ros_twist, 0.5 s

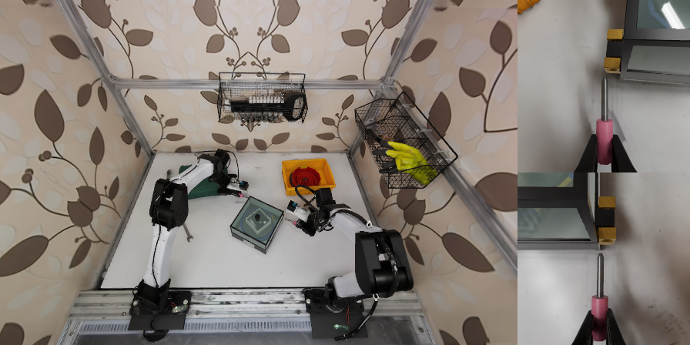R 276 -209 46, 24 45 -86, 87 -49 -2, 13. L 425 53 57, -8 -53 -84, -91 39 -15, 13. Camera -121 -35 885, 63 -1 -78, -1 -100 0

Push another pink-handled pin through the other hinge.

right_twist: {linear: {x: -0.001, y: -0.001, z: 0.000}, angular: {x: 0.00, y: 0.00, z: 0.00}}
right_gripper: {position: 0.000}
left_twist: {linear: {x: -0.001, y: 0.000, z: -0.001}, angular: {x: 0.00, y: 0.00, z: 0.00}}
left_gripper: {position: 0.000}
